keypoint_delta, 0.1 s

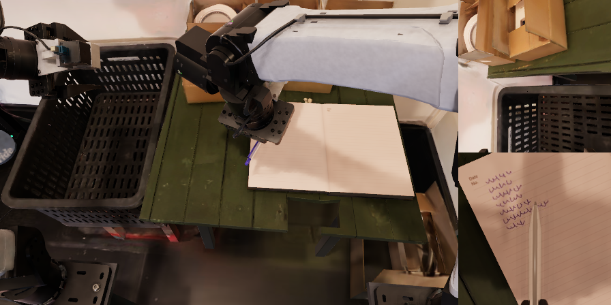R 45 468 330, 21 94 27, 87 -6 -48, 7. L -250 385 414, 59 63 51, -1 63 -78, 64. Camera 550, -3 85 52, 100 4 0

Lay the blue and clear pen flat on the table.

R460495489483500504478502515 L500500500500503496500497504
